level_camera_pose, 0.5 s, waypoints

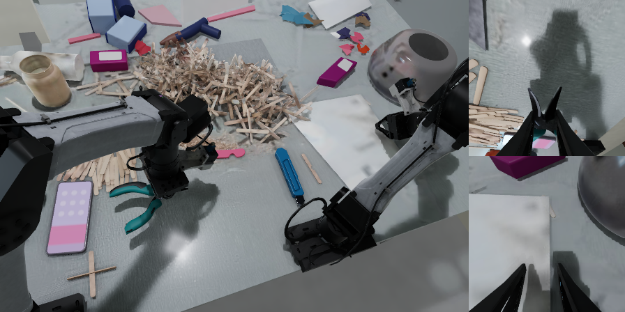R 498 674 536, -22 80 56, 94 3 33, 47. L -82 648 297, -4 100 -5, 48 -2 -88, 31. Camera 703, 9 85 51, 99 -11 0
R624668384478580556594503533047 L479662324496600495548498412031

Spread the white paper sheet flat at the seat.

R626673385479580557594501533048 L446648315499600498593500464016
